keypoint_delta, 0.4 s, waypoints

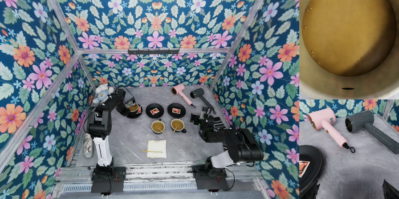R 379 796 503, 8 41 91, 99 3 -10, 96. L -186 825 529, 14 98 12, 72 -2 -70, 19. Camera 876, 0 77 64, 100 0 0

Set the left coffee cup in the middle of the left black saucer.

R500500500 L501492499485500517513499490
